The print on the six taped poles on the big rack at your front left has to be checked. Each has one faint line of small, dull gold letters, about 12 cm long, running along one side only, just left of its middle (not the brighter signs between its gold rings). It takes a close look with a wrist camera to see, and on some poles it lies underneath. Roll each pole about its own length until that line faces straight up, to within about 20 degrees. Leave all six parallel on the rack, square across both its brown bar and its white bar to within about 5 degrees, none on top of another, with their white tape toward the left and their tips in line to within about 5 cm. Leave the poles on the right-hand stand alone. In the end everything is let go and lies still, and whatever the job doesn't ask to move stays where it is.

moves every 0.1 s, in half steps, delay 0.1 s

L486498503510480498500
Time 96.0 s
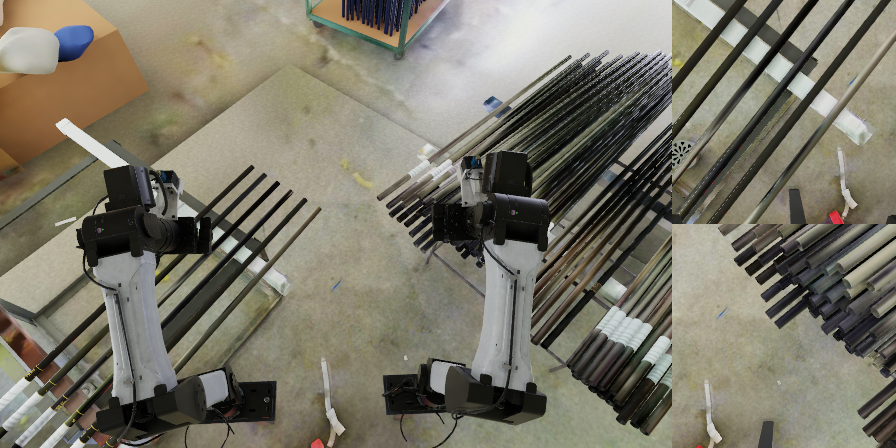C560 R562670344499587548600499504095 L426671338499589545600499502095

L474496504521460496500
L458516482531426489492
L446528457538400483492
L441542440539388480488
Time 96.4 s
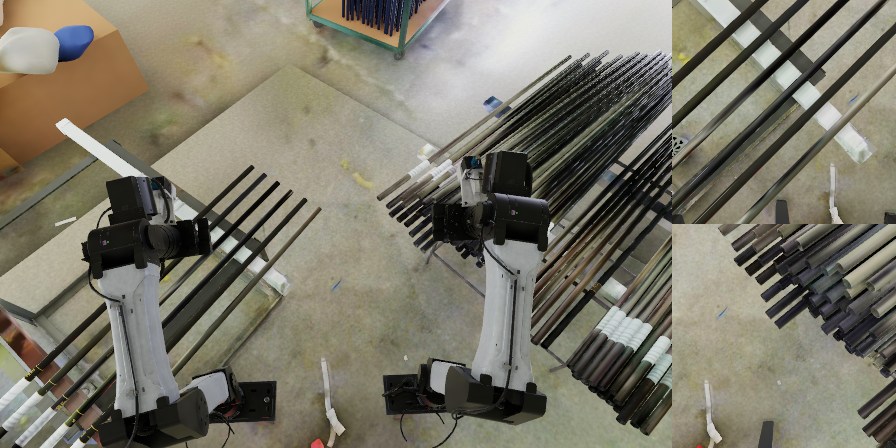C560 R562670344499587548600499504095 L424675336493586550598495521090

L438546436539384480492
L438552436539384480489
L439556435537384479492
L440556431536384481489
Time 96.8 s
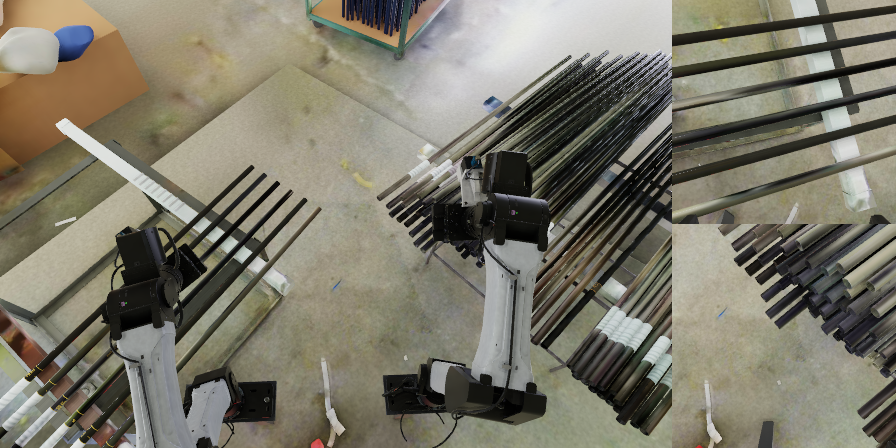C560 R562670344499587548600499504095 L417686324474580553572480566078

L441556429536384481492
L442558427536386481489
L445560424536386483492
L447564425534388482489
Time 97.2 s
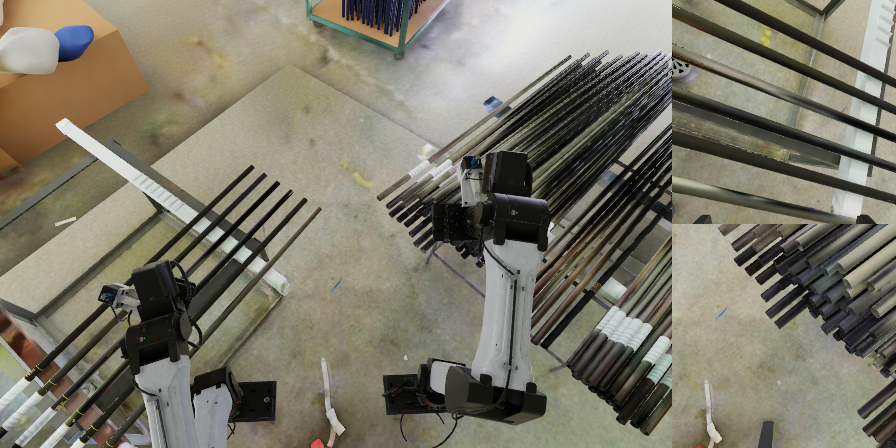C560 R562670344499587548600499504095 L411697312455577546526462589066

L449564426534390482492
L449564426533392484489
L453564428533394484492
L455568426529398484489
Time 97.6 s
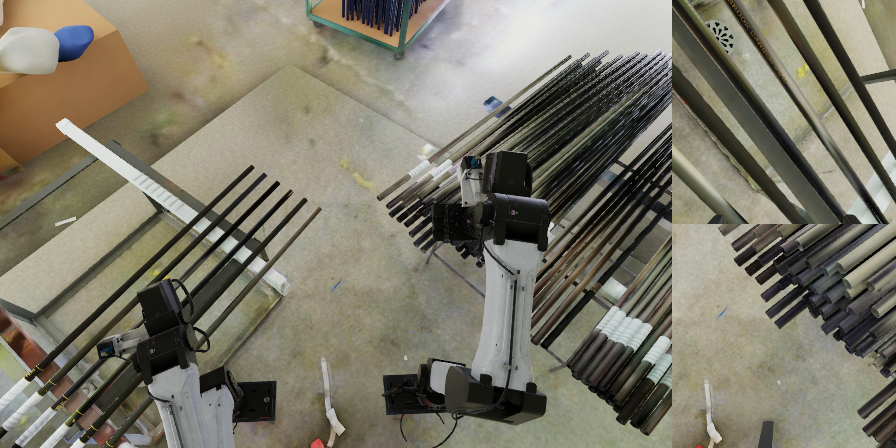C560 R562670344499587548600499504095 L404709302444578529474450583053

L457570423524400484492
L467556434513426490493
L481540448503450493500
L492522473500476496500
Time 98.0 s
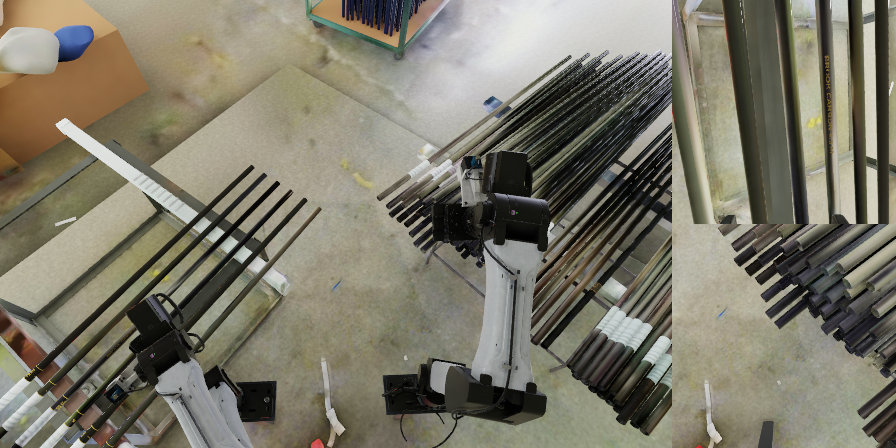C560 R562670344499587548600499504095 L398719290442581510436447556044

L496512483499486497500
L500510489496494498500
L502510490496496498500
L503510488494496498500
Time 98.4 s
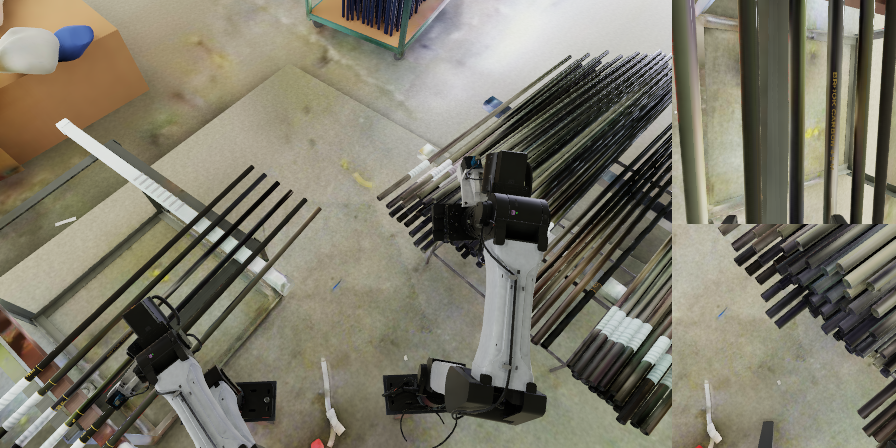C560 R562670344499587548600499504095 L397720289442581507432446551044

L503510488494496498500
L503508488494496498500
L502506490
L502504490
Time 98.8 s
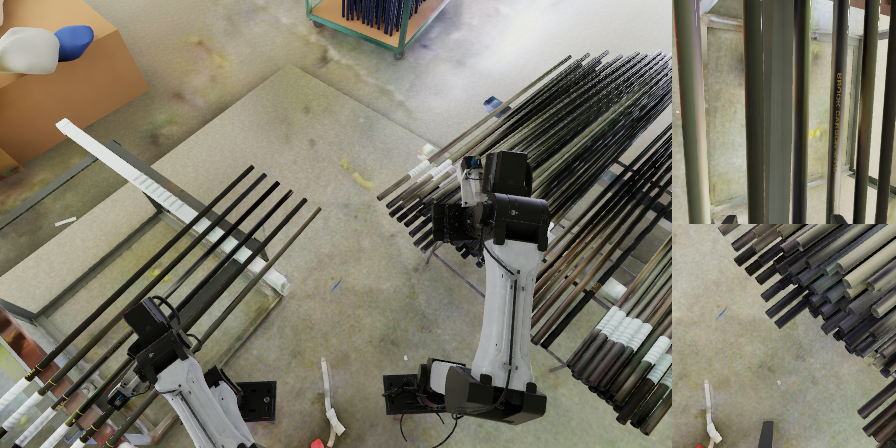C560 R562670344499587548600499504095 L397721289442581506431447550044

L501502492
L501502494
L500500496
hold
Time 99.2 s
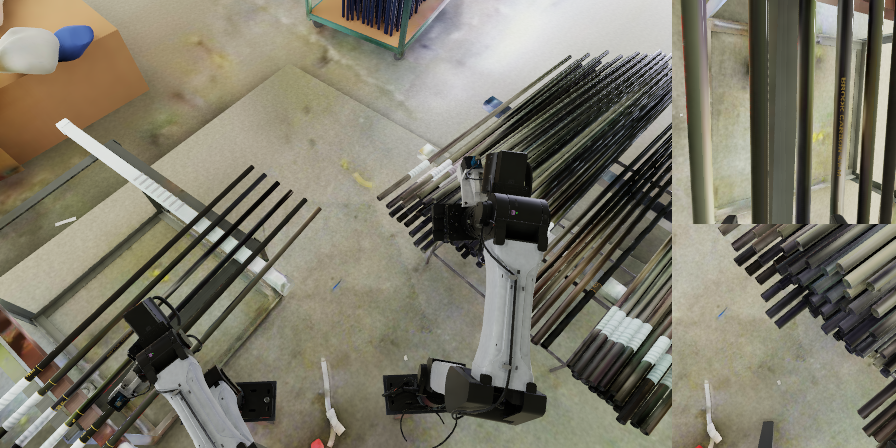C560 R562670344499587548600499504095 L397721288442582505431448550043

hold
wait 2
L484498528505504498500
L466498553511506496500
L443512589507508479500
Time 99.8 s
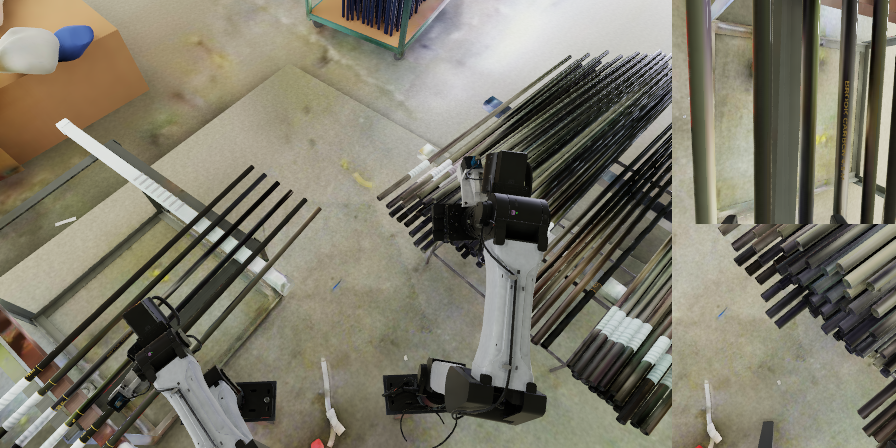C560 R562670344499587548600499504095 L397722288444583502429451551043

L422516621508510466500
L419520628503510453500
L429526624499508445500
L440522616498508445500
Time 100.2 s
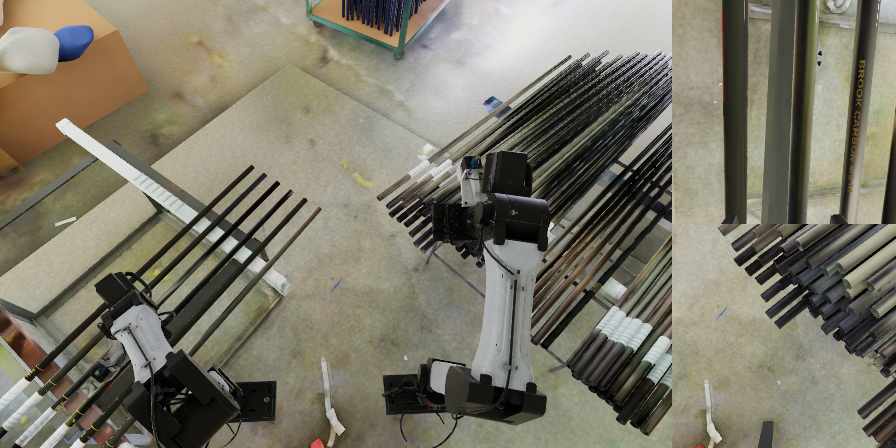C560 R562670344499587548600499504095 L386729301465593494420473554043

L447520610495506441500
L454518602492506438500
L461516596490504433500
L455514600490504437500
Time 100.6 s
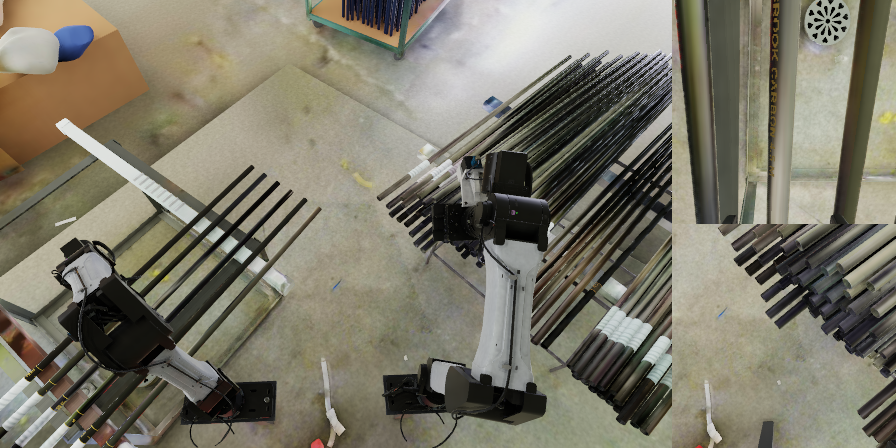C560 R562670344499587548600499504095 L371734320490599490417497556043

L451514603491504440500
L452514592498504460500
L454512576505502478500
L492500534503500484500
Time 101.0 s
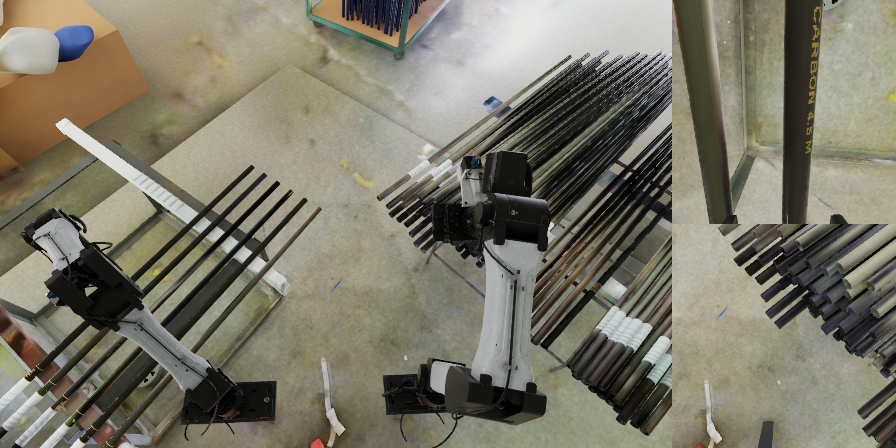C560 R562670344499587548600499504095 L354739340506599490419511558043

L513494510502500486500
L529496493498500484500
L527498494500500485500
L523500497499500487500
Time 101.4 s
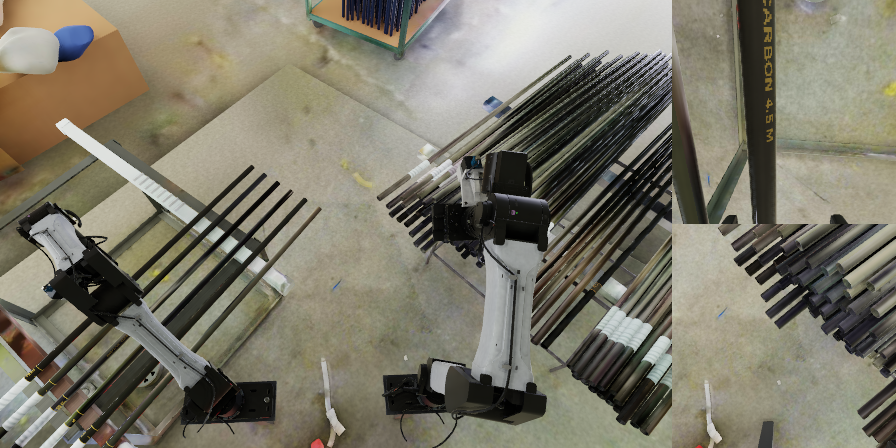C560 R562670344499587549600499504095 L352739343508599491420511558043

L520500498501500487500
L515500500501500492500
L508502501
L504502502
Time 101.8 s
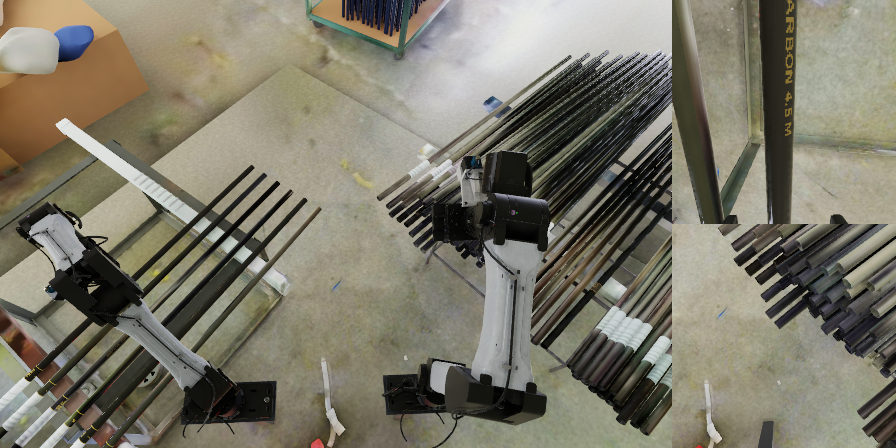C560 R562670344499587549600499504095 L354738343512599491420515558043

hold
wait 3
L501522498497500497500
L503544499496500494500
L511560489490500487500
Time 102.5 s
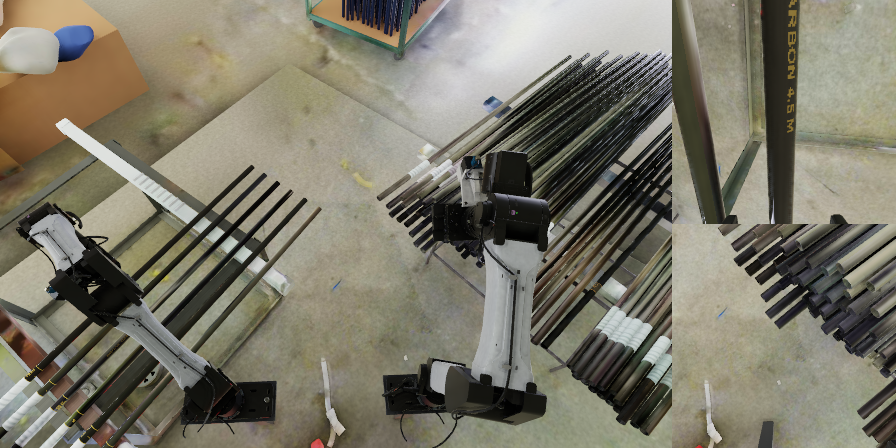C560 R562670344499587549600499504095 L354739343513599491420516558043

L518566484486500481500
L517562486487500484500
L512552488488500486500
L501530498497500497500
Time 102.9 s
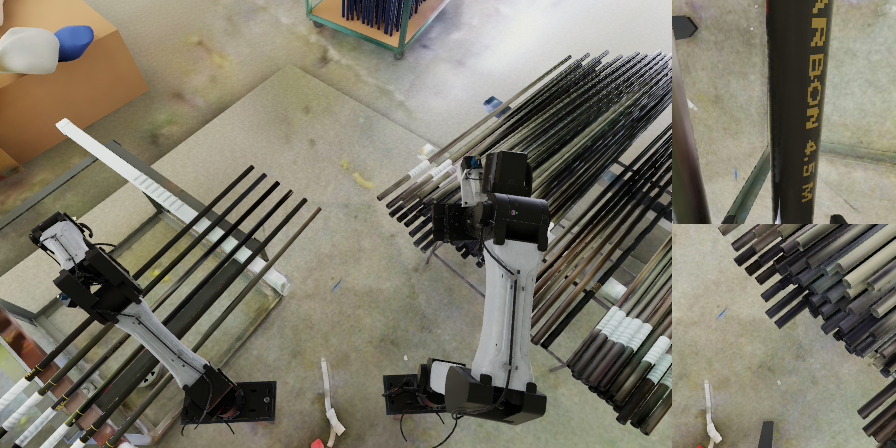C560 R562670344499587549600499504095 L357751341522596484422527557043

L491512507503500503500
L486502513508500508466
L480504517509500510466
L460488533521500527482
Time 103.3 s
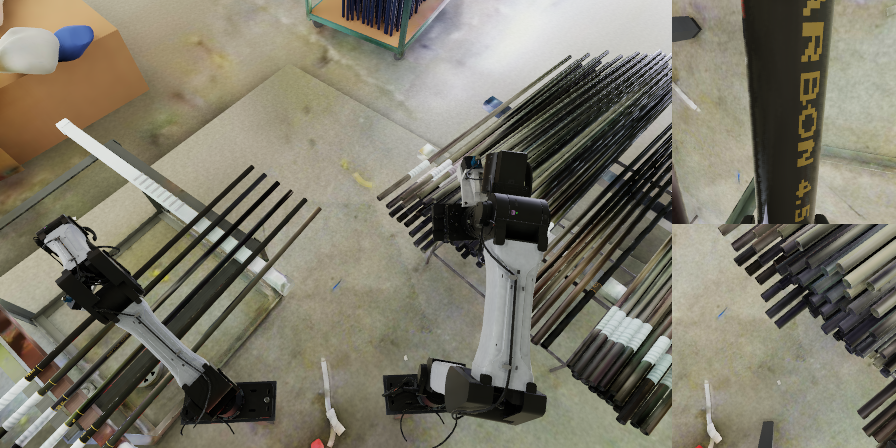C560 R562670344499587549600499504095 L357754341523596483423529557022

L439474552533500545494
L419456572557500575493
L398436591577500600493
L404426587583500607490
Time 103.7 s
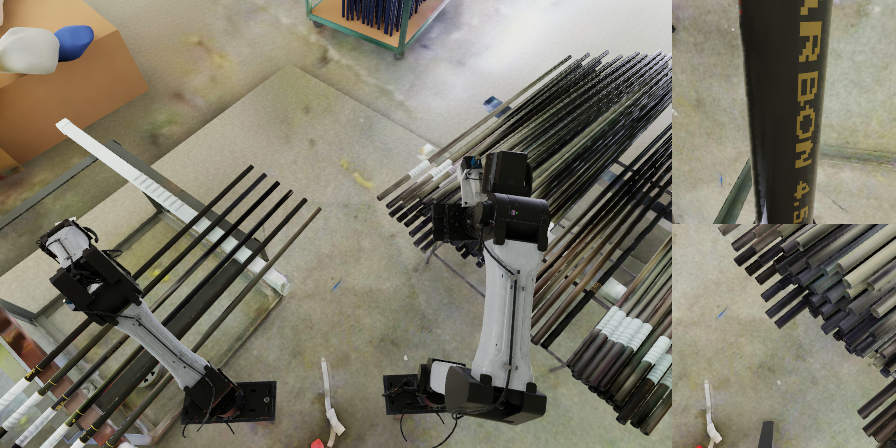C560 R562670344499587549600499504095 L356754341511599492420513558017

L412416584581500606504
L435440561560500582500
L455464544541500561500
L469484532524500536490
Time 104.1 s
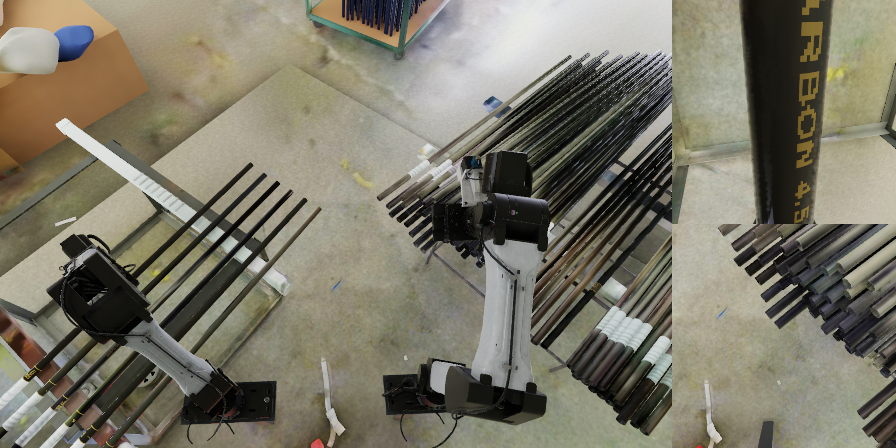C560 R562670344499587549600499504095 L354753342478596518423472557017

L485500520512500518490
L505502504498500499524
L521510487487500484524
L533498475475498467518
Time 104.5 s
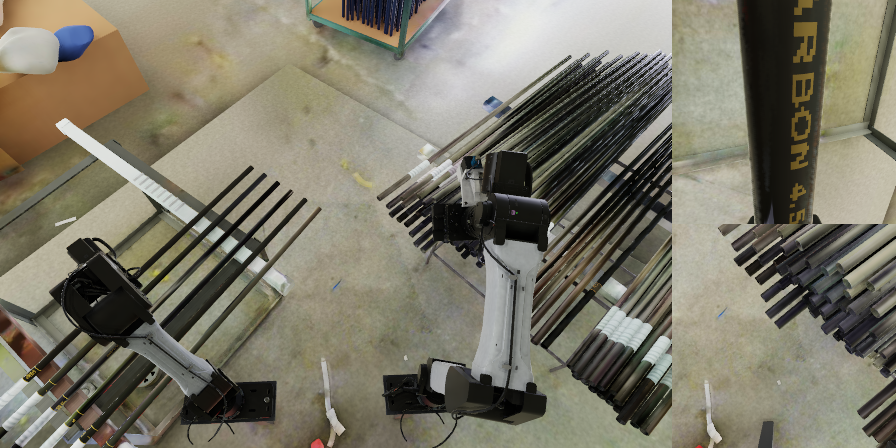C560 R562670344499587549600499504095 L354754342474595519424467556030

L539478469467498455500
L534442477464498452500
L531420472463498449500
L531418474467498455500
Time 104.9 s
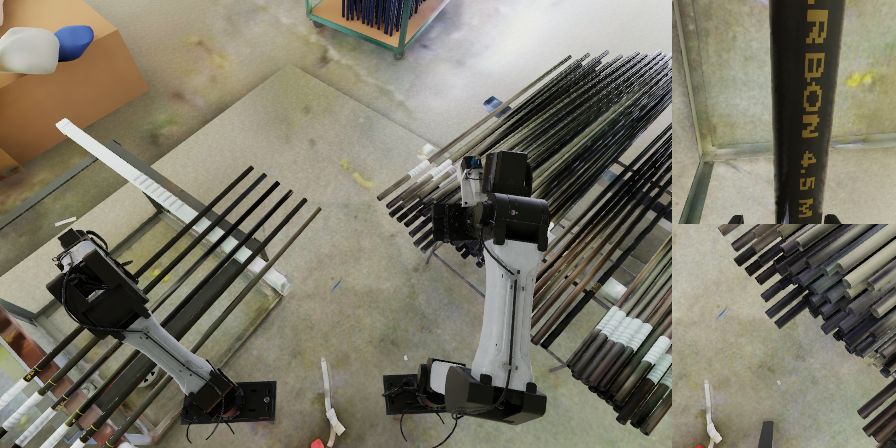C560 R562670344499587549600499504095 L356750341491599506420489559038

L533424473471498461500
L559450460477500468500
L574470453481500472500
L569488456485500478500
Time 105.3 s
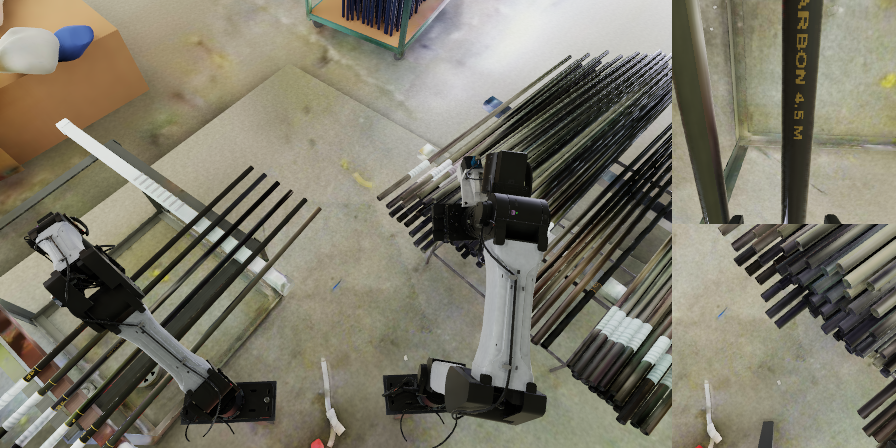C560 R562670344499587549600499504095 L358740339507600495419509559038

L546480474494500489500
L519468497
L507464505504502506500
L504466506506502507500
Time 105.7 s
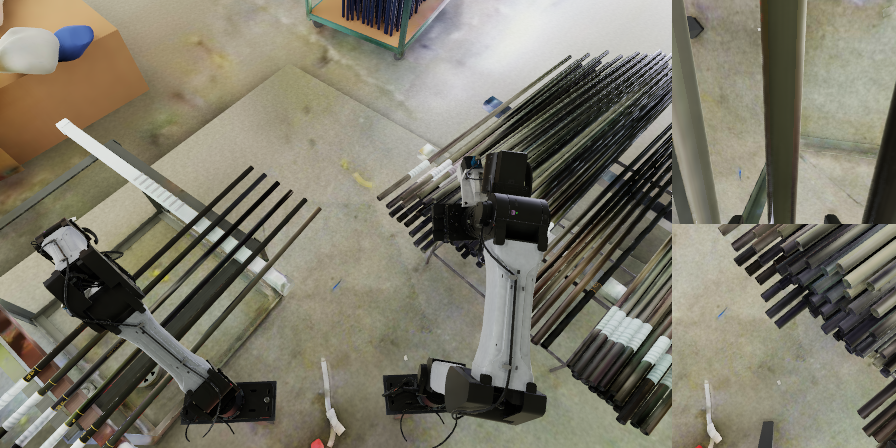C560 R562670344499587549600499504095 L365742334517598488421521557038

L502468505504500506500
L502468505504500506500
L501468507504500506500
L500472504504500506500
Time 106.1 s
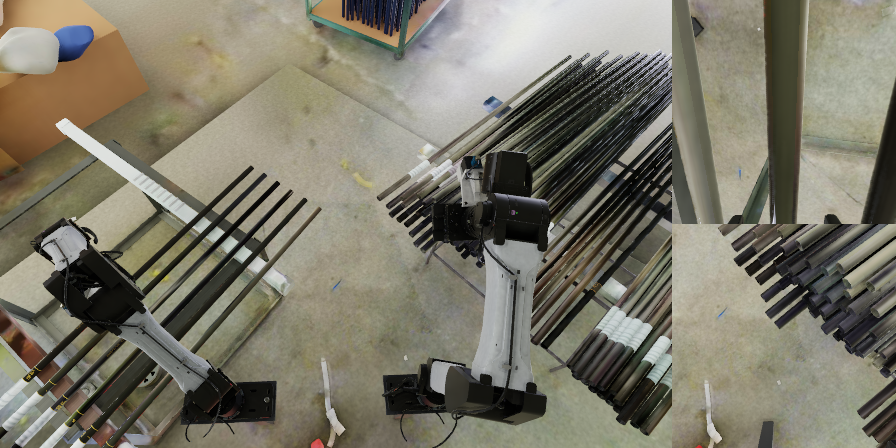C560 R562670344499587549600499504095 L365741334516598489421520557038

L501482503
L502494501
L504504500
L503506499
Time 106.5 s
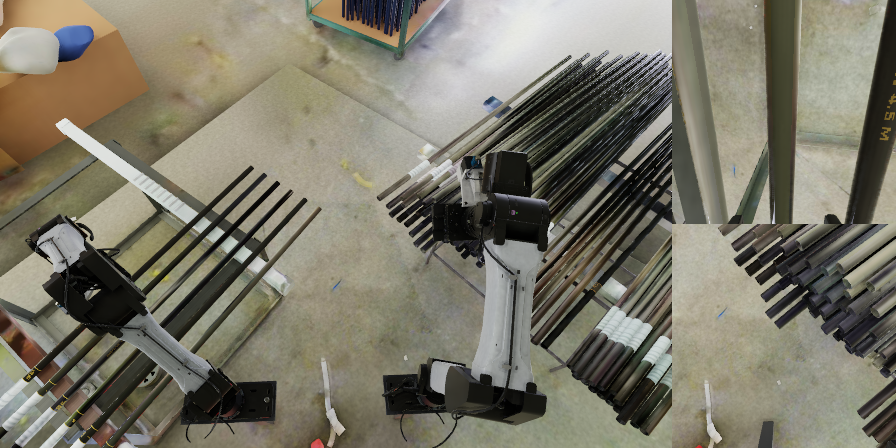C560 R562670344499587549600499504095 L365737334514599491420517558038

L501506498
L500504500
L501504498
L500504500
L498504499
L498504499
L498504499
L498504499
L508520491493502491500
L518536484486502481500
L519556482479500472500
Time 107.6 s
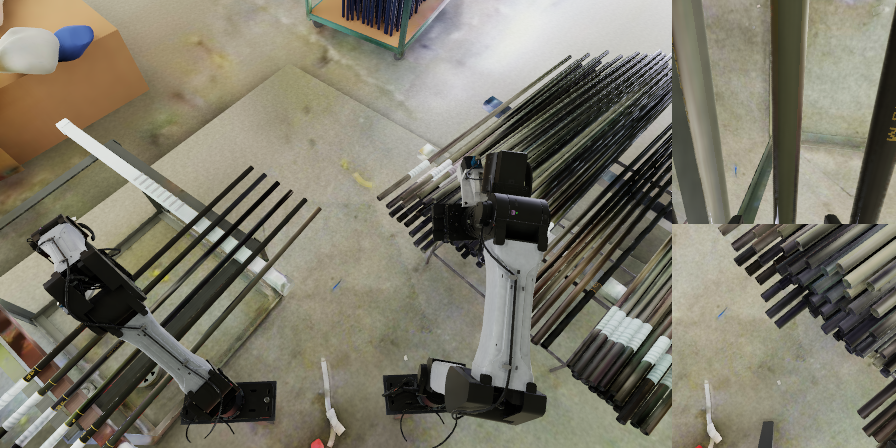C560 R562670344499587549600499504095 L366738334515598489420519557038

L516570483474500465500
L509570489481500472500
L508564492489500480500
L509542495498500490500
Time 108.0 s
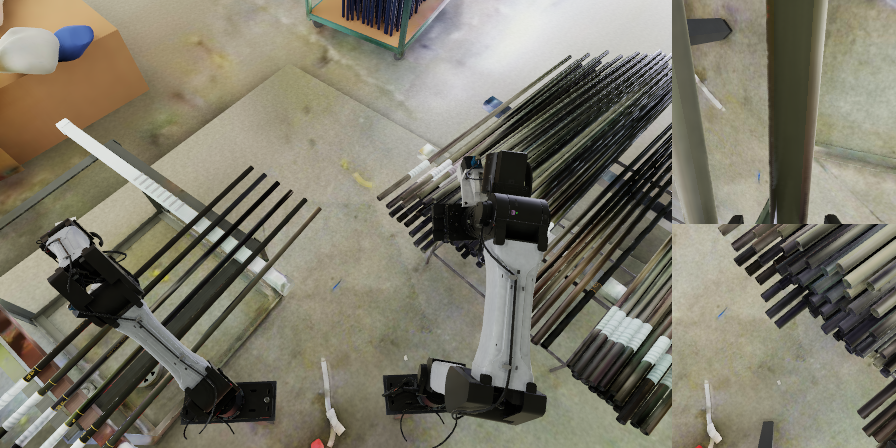C560 R562670344499587549600499504095 L367749333528594479424535554038

L502528501
L495520507506500501471
L492520509507500503471
L474506526520500519483
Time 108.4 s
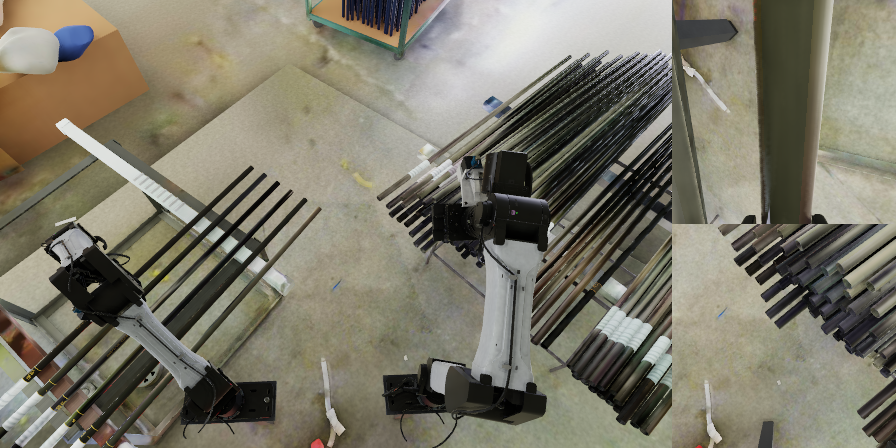C560 R562670344499587549600499504095 L368752332529593478424537554022

L453492543532500538493
L432478562556500567493
L412462584575500593493
L417452578582500603490
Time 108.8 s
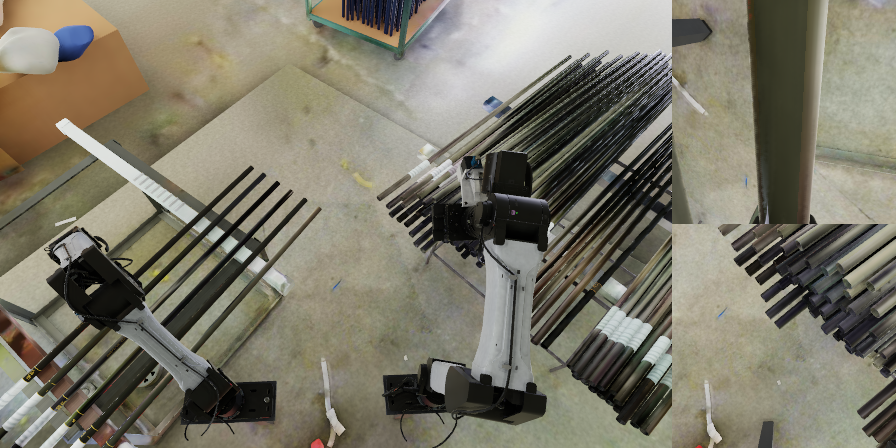C560 R562670344499587549600499504095 L367752333516598488421520557017

L420442575581500604490
L440464553562500579490
L456484538543500557490
L468504523523500532490
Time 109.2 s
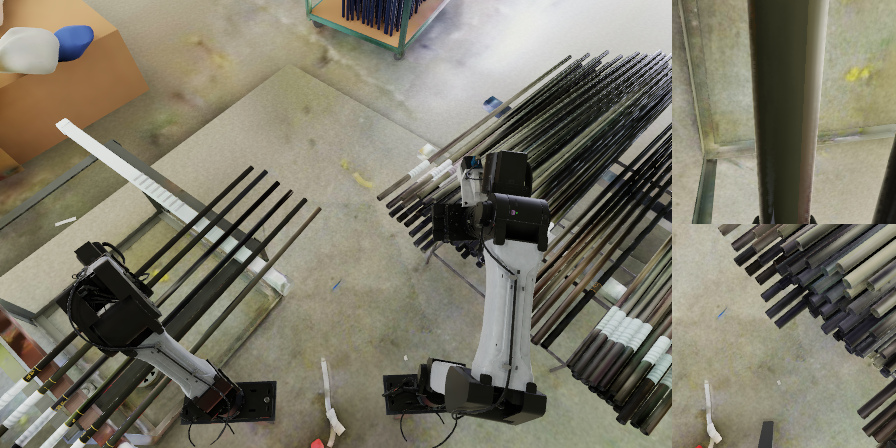C560 R562670344499587549600499504095 L367751334481597515422476557017

L486516512510500513490
L500500500500500500490
L500500500
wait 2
L492496503507500505490
L484490506511498509490
L492498499508498506490
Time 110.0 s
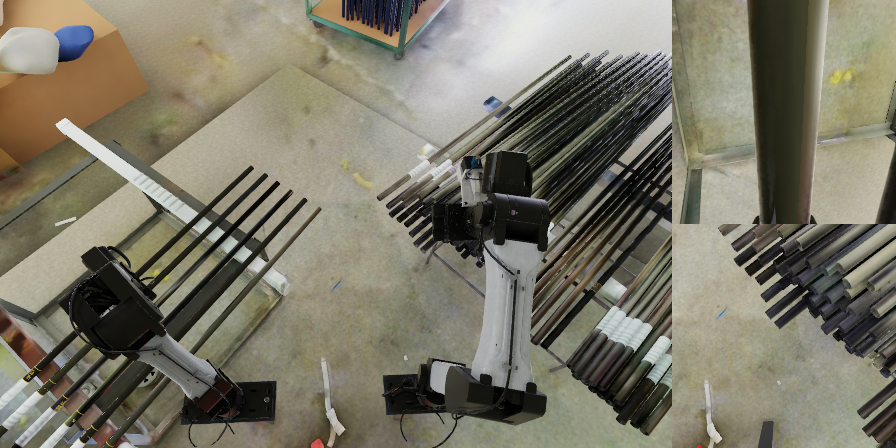C560 R562670344499587549600499504095 L366752334475595517423470557017

L500502496504500502490
L521512481490500483522
L539520465477500468522
L555514454462500447517
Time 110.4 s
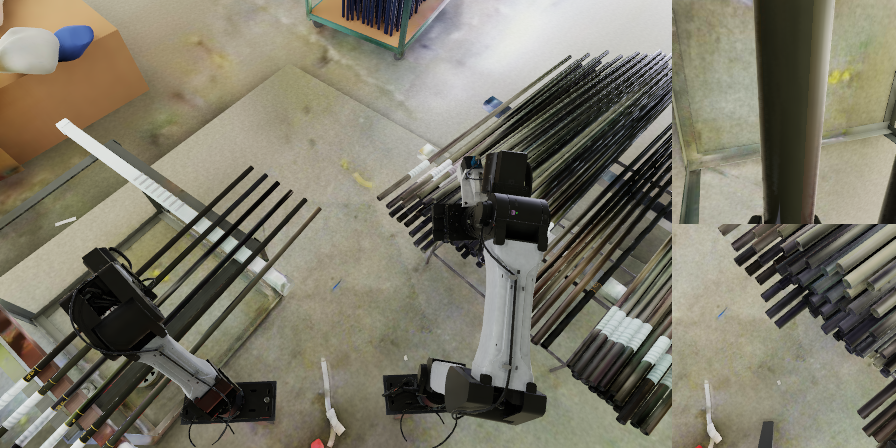C560 R562670344499587549600499504095 L368752333477596516423472557029

L555502454454500435500
L551490457446498423500
L551478457442498417500
L538480466448498423500
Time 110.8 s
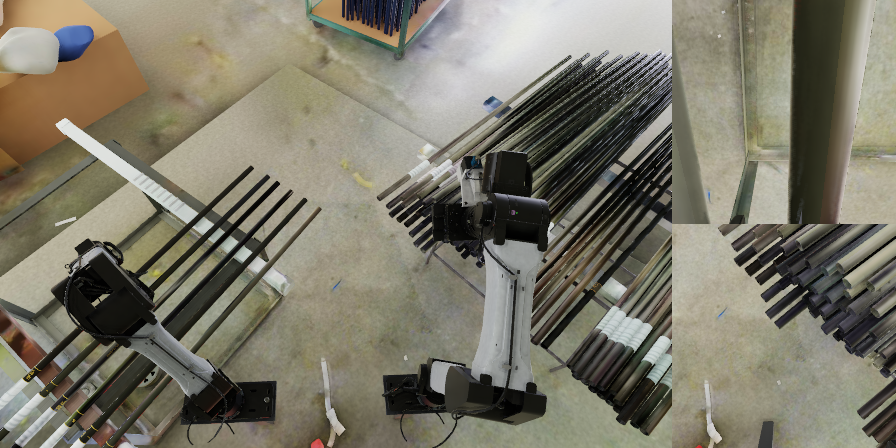C560 R562670344499587549600499504095 L370752331503600495419505559037

L530482471456498431500
L517492481471498451496
L504500491483498469500
L489494506504498495473
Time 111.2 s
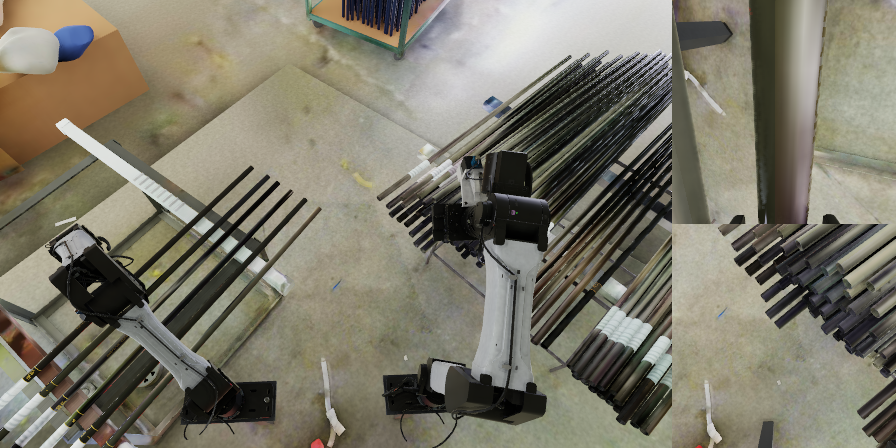C560 R562670344499587549600499504095 L369752332527594478424535555036

L470488524521500518475
L454484541538500543486
L433480560557500566493
L425470568567500583493
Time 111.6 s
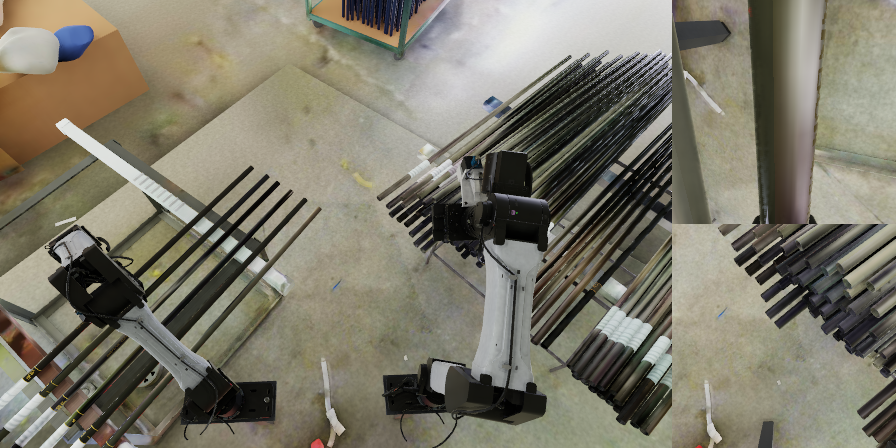C560 R562670344499587549600499504095 L369752332523596482423529556017

L421462573574500592493
L432466562568500586490
L442470554560500578490
L451480542543500557490
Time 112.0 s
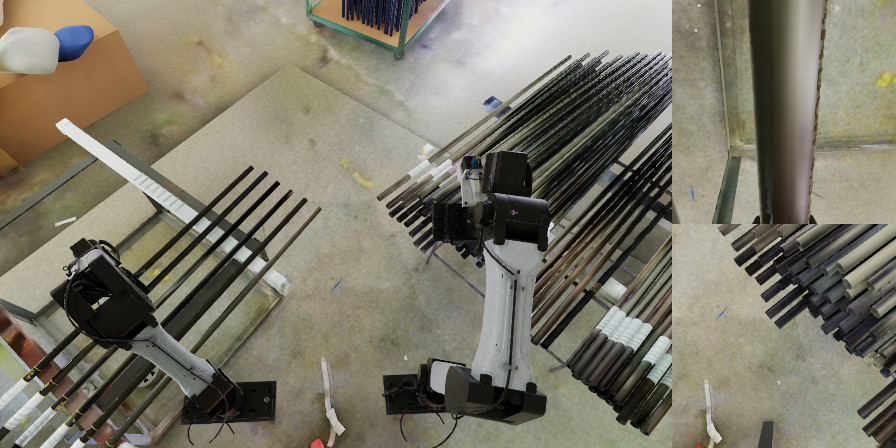C560 R562670344499587549600499504095 L368751333490599507420488559017

L464488533531500539490
L475500522519500521490
L492514509510502507490
L510518491494500489522
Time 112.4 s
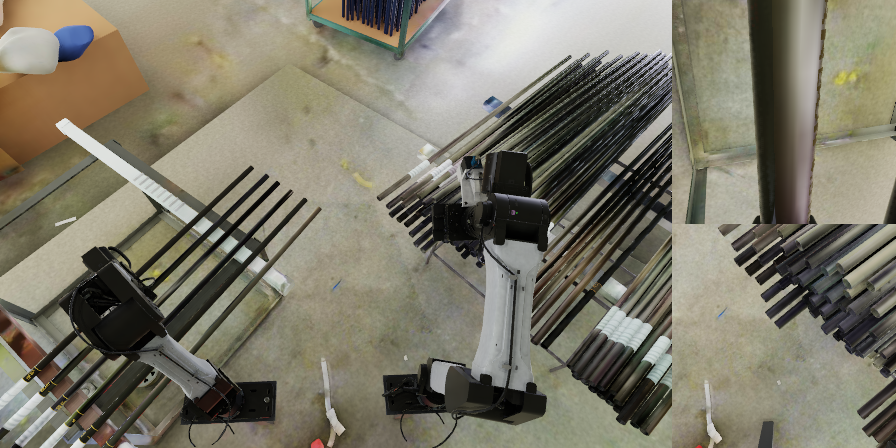C560 R562670344499587549600499504095 L367752333477596516423472557017

L531524474481500472522
L543516462467500451517
L548500455458498436500
L546484459449498426500
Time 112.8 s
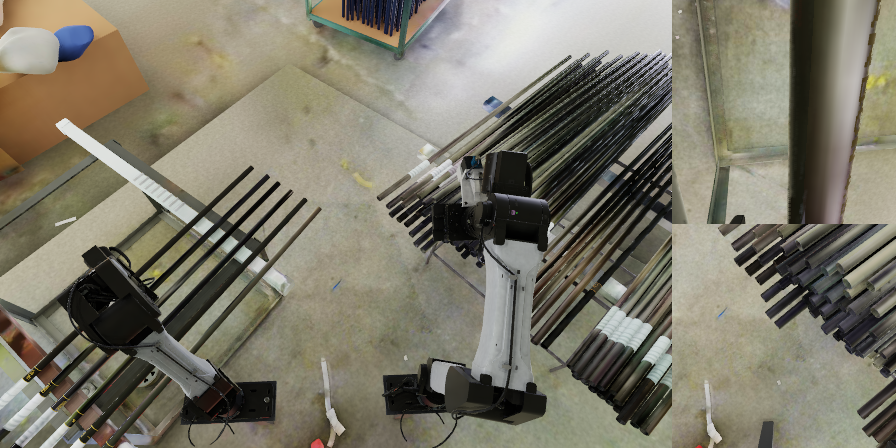C560 R562670344499587549600499504095 L370754331488599506420487559037

L549476456444498417500
L538478466450498424500
L531482472456500431500
L519492480470500452496
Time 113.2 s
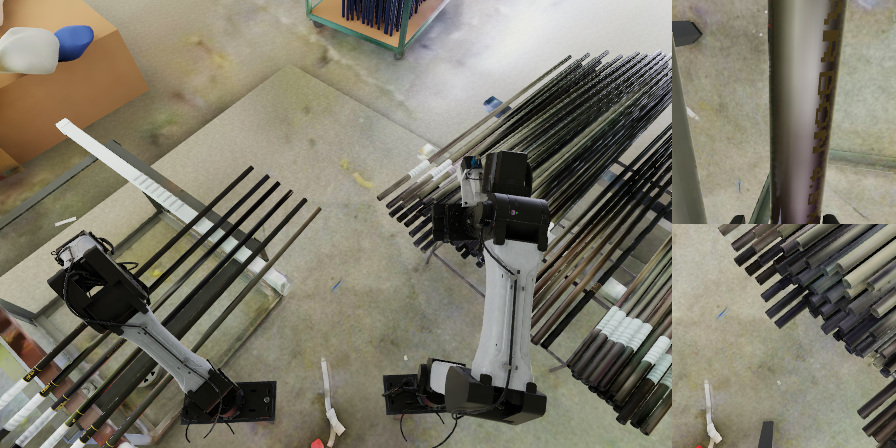C560 R562670344499587549600499504095 L370752331518597484421524557037

L506500492483498469500
L489494506502498494473
L467488525521498518475
L453484539538500543486
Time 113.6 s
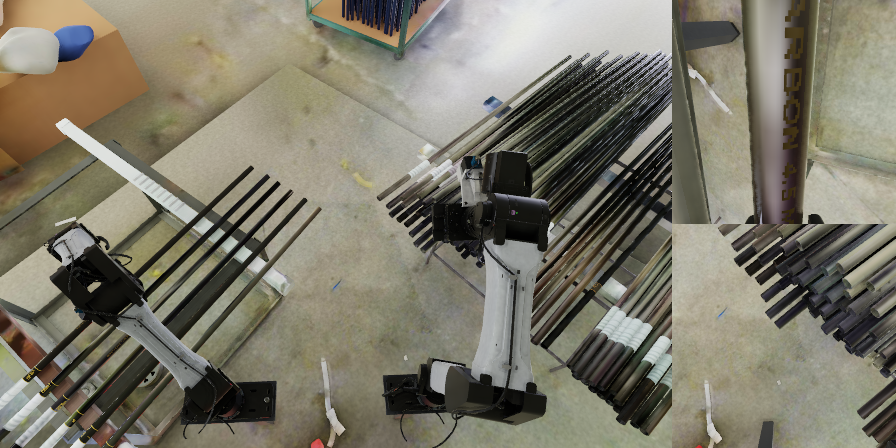C560 R562670344499587549600499504095 L369752332529593477425537555020

L434480559555500565493
L426472566568500581493
L419464572574500592493
L433468560568500586490
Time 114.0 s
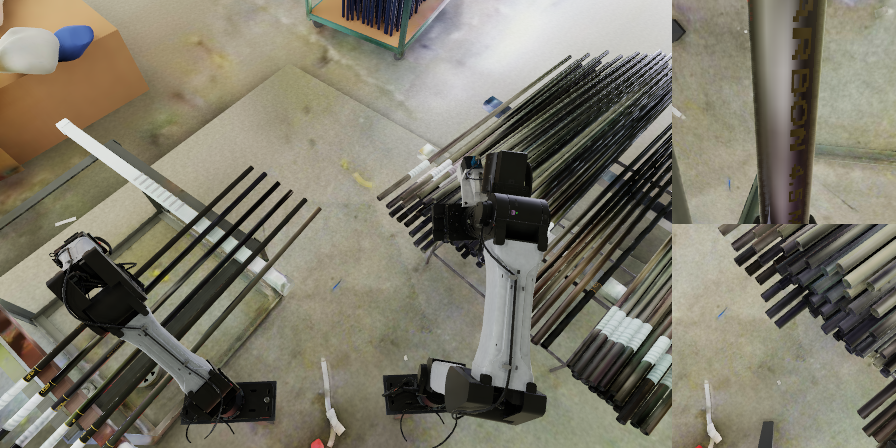C560 R562670344499587549600499504095 L368751332507600495419509559017

L442470554561500576490
L453480543545500556490
L464488533533502540490
L479502524519502521490
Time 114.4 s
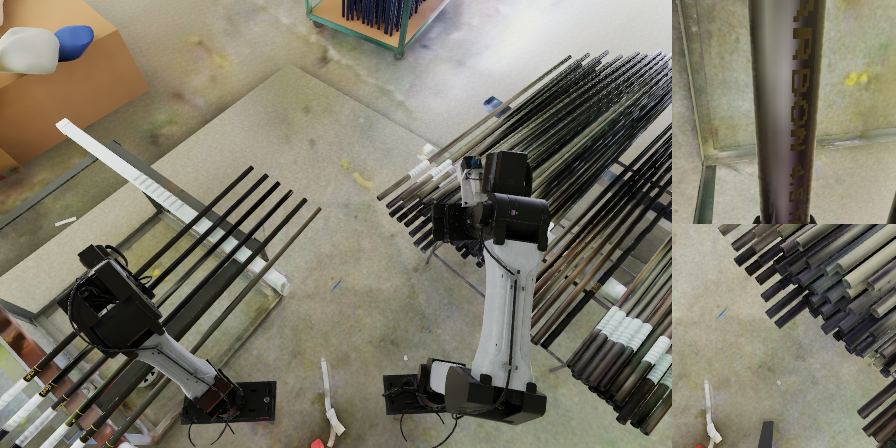C560 R562670344499587549600499504095 L367752332480597514422475557017

L493516510508502506490
L515520491493502486522
L537524470478500469522
L537514470468500452517
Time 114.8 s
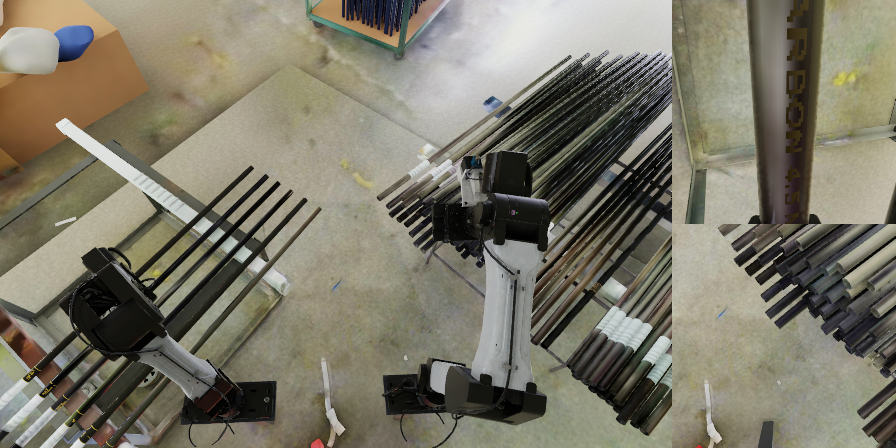C560 R562670344499587549600499504095 L368753332479597514422474557029

L527496479463498445500
L500492504478500460500
L482494516490500478500
L491500505497500488500
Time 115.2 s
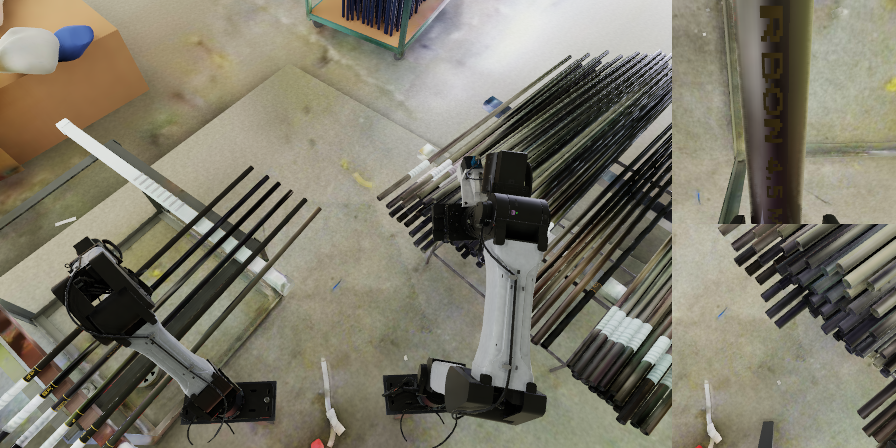C560 R562670344499587549600499504095 L368752333496600501420497559037

L496504500499500493500
L499506497
L496506498
L493506501
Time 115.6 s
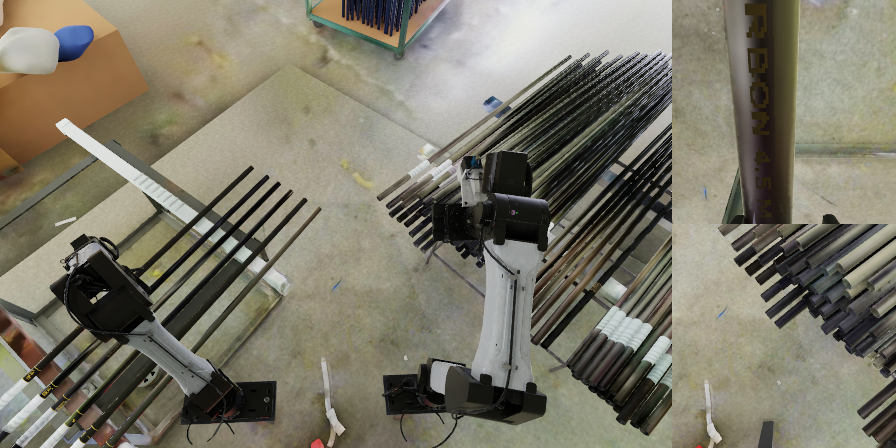C560 R562670344499587549600499504095 L368752333499600499419500559037

L493506501
L492506503
L494504504
L496500505
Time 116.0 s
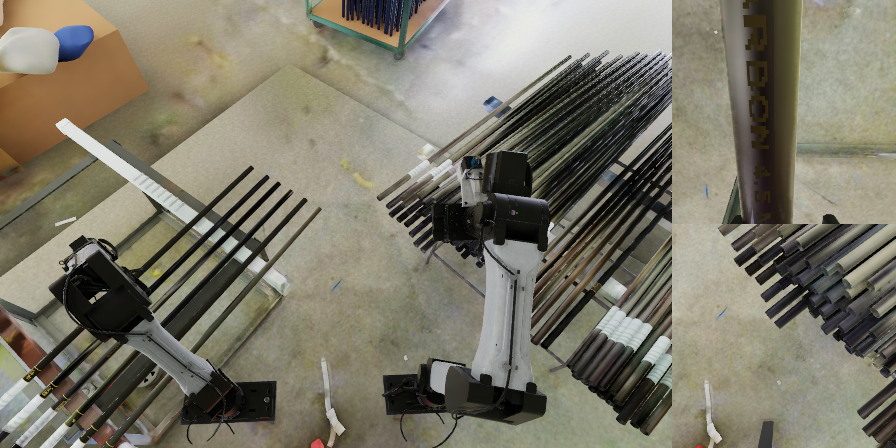C560 R562670344499587549600499504095 L368753333501600499419501559037

L498500504
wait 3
L501496498
L505490498503500503500
L510476491501500498500
L517462486496500494500
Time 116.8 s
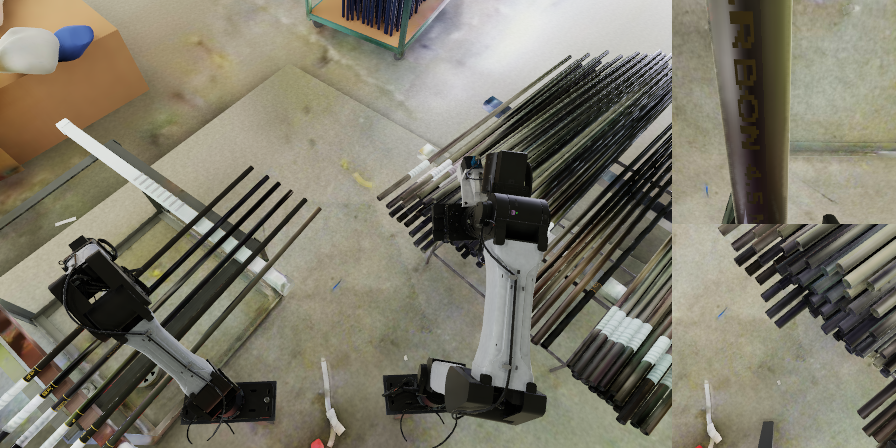C560 R562670344499587549600499504095 L368753333501600499420501559037

L521434481494500493500
L521410481494500493500
L520406483492500488500
L521414481486500481500
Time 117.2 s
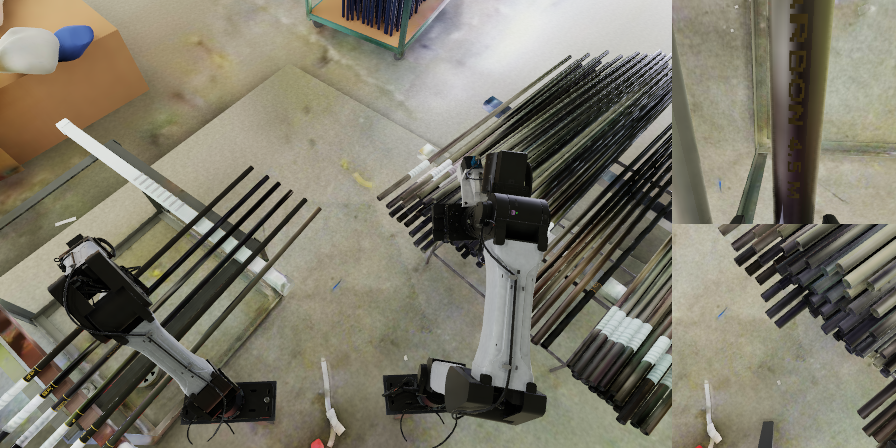C560 R562670344499587549600499504095 L370747332505600496420507559037

L536440472488500482500
L556464461487500484500
L560488456489500485500
L545484467493500491500
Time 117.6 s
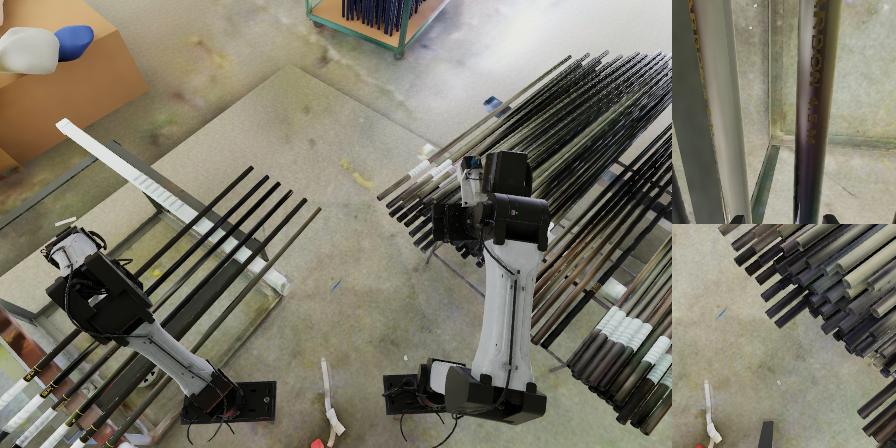C560 R562670344499587549600499504095 L372740329512599492420514559037

L524478484
L517478492
L515480491
L514480493
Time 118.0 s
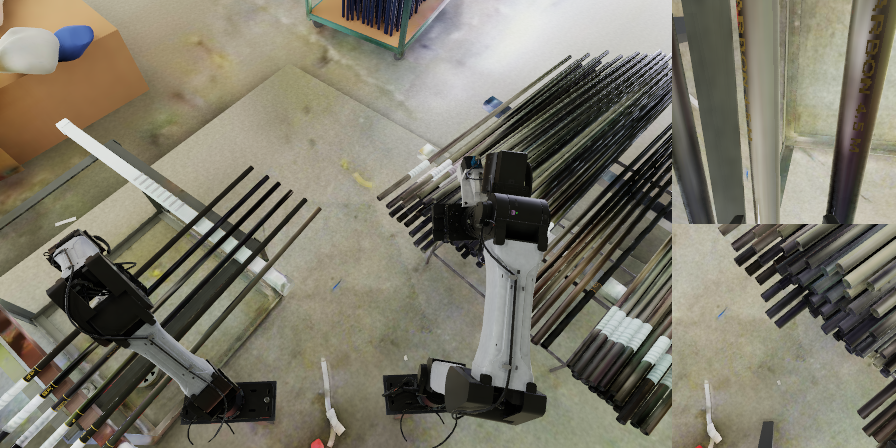C560 R562670344499587549600499504095 L375740327514599490421517559037

L514480493
L514480493
L511482494
L509488495
L505498498
